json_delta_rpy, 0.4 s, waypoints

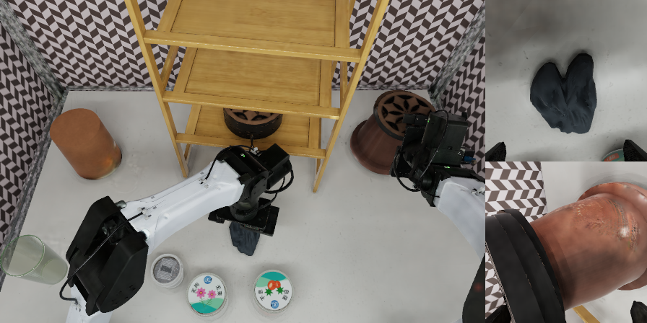R 462 -368 150, 79 -11 -61, -60 9 -79, 94. L 285 -1 73, 0 0 -100, -26 -97 0, 94. Camera 2 -8 830, 51 1 -86, 1 -100 -1

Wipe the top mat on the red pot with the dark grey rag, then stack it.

{"right": {"position": {"x": -21.5, "y": 2.5, "z": 4.5}, "rotation": {"roll": -0.1, "pitch": 1.1, "yaw": 0.0}}, "left": {"position": {"x": 3.3, "y": -3.0, "z": -10.2}, "rotation": {"roll": -0.9, "pitch": -0.3, "yaw": 0.6}}}
